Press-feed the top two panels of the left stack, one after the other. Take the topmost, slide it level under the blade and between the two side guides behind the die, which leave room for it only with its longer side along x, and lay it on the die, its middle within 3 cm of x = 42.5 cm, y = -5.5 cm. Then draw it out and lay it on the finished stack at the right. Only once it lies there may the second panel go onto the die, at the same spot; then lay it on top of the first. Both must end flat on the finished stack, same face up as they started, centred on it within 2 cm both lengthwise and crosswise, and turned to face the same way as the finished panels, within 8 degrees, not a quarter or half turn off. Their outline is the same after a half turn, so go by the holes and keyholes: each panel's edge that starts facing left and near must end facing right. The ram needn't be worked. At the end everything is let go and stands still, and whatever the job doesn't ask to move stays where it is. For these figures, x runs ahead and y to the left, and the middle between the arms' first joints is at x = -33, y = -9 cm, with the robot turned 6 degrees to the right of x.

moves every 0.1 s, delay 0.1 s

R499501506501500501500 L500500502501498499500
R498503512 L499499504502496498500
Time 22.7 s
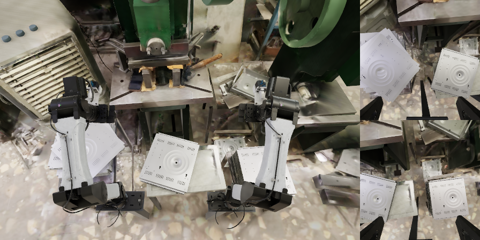C560 R575668351502588547600500495095 L427670354502590545600499497095

R495506526504501503500 L498499508503492496500
R491510537505501505500 L498497513505489495500
R491509535505501505500 L498496514506489495500
R489509538506502506495 L497495516507488494493
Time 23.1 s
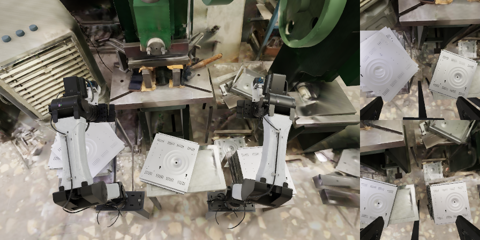C560 R574671359500587549600503495095 L427670355502589546600496505095

R486508540507502507495 L496495518508487493493
R483510544508502508500 L496494520509485492500
R486508536507501508500 L498494517508488494500
R484509536507501508500 L498493518508488493500
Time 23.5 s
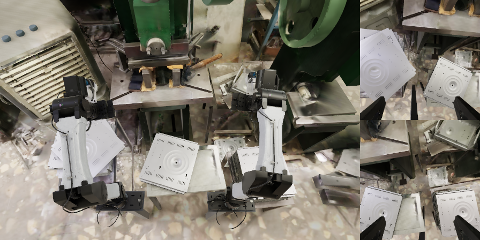C560 R570674370496584554599508494090 L426670358501587550598490516089

R481508537507501509500 L497492518509487492500
R476511542508501509500 L496492519509486492500
R481510534506501508500 L497494517508488493500
R480511534506501508495 L497492517509488492492
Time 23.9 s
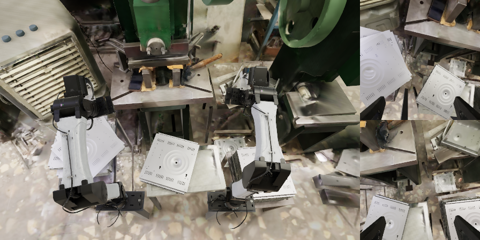C560 R564678380491581558599515494090 L425670362500584554595483526089

R478509535507501509495 L497492518509487492492
R472512538507500510500 L497491519510487491500
R476511531505500509500 L498490517509489492500
R475512530505500509500 L496490517509489492500
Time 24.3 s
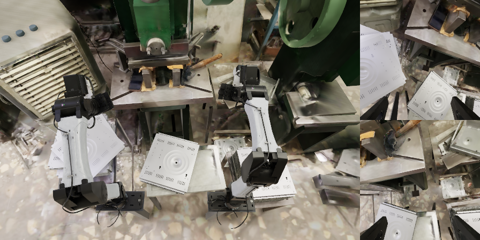C560 R557682390485577562597522495086 L425669365499581558590475536081

R473511531506500510500 L497489517509488491500
R468514533507500511500 L497490519510487490500
R473512528505500510500 L497492516509489492500
R472513526505500510500 L497491517509490491492
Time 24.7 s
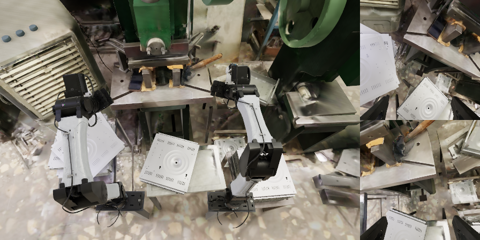C560 R549687398479574564595530496086 L424668368498578563583467544081

R470511527506500511500 L497489517510489491492
R464514528506499512500 L497487518511488490500
R469512523504499510500 L497489516509490491500
R469513522504499510493 L497488516509490491500
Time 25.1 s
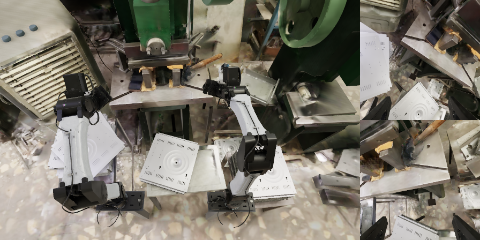C560 R542691403474570567593537498086 L423667371498575566577459549074

R466512521505499511493 L497488517510489490500
R461516522505498512500 L496488518511488489500
R467514518504498510500 L497490516509490491500
R466514516503498511500 L497488515510491490492
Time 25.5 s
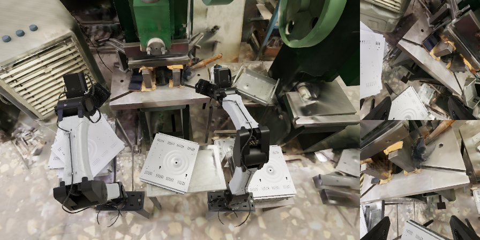C560 R532696409467565568589545500079 L423666374497572570568450554074

R465513515504499512500 L496486516511490490492
R459515516504498513500 L496487517511489489500
R465514512503498511500 L496487514510491490500
R465515510503498511500 L496486514510491490500
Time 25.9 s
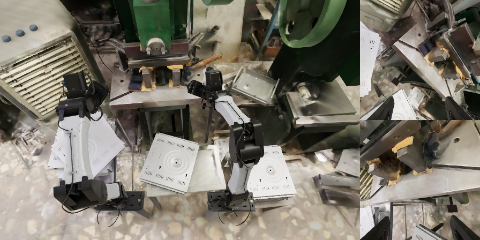C560 R520702413458560568584555503079 L422665377496567574556440557066

R463514509503498512500 L496485515510491489500
R457516509503497513500 L496485516511490488500
R464514507502497511500 L496487514510491490500
R464515503502497511493 L496488514510491489492
